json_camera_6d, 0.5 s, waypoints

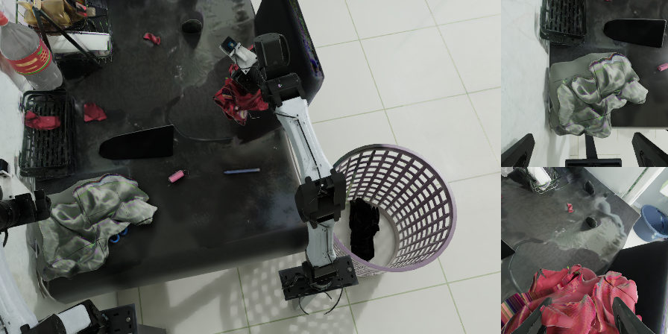R -19 -267 1137, -43 -40 81, 63 -77 -4, 60. L -523 93 1023, -5 -5 100, 98 -22 3, 95. Camera 1269, -3 -39 -92
{"right": {"position": [-0.019, -0.267, 1.137], "rotation": [-0.643, -0.493, -0.586, 0.632, -0.774, -0.041], "gripper": 0.060}, "left": {"position": [-0.523, 0.093, 1.023], "rotation": [-0.215, -0.975, -0.059, 0.975, -0.217, 0.035], "gripper": 0.095}}

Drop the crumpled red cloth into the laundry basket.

{"right": {"position": [0.105, -0.155, 1.064], "rotation": [-0.484, -0.832, -0.273, 0.864, -0.503, 0.001], "gripper": 0.019}, "left": {"position": [-0.520, 0.113, 1.008], "rotation": [-0.268, -0.955, -0.127, 0.958, -0.278, 0.071], "gripper": 0.095}}
